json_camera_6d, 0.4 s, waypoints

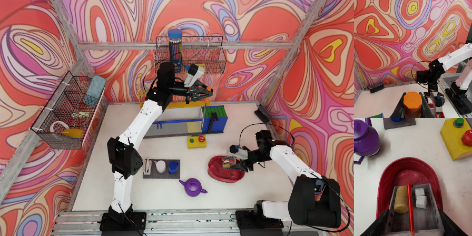R 278 219 825, -64 38 67, 20 -76 62, 60. L 130 -101 653, 99 13 -11, -17 76 -63, 17. Camera 891, 0 -64 -77
{"right": {"position": [0.278, 0.219, 0.825], "rotation": [-0.741, -0.531, -0.410, 0.199, -0.758, 0.622], "gripper": 0.060}, "left": {"position": [0.130, -0.101, 0.653], "rotation": [0.002, -0.636, -0.772, -0.171, 0.760, -0.627], "gripper": 0.017}}

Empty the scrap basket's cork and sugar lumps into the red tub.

{"right": {"position": [0.283, 0.227, 0.821], "rotation": [-0.747, -0.538, -0.390, 0.198, -0.741, 0.642], "gripper": 0.056}, "left": {"position": [0.130, -0.102, 0.654], "rotation": [0.004, -0.640, -0.768, -0.161, 0.758, -0.632], "gripper": 0.000}}
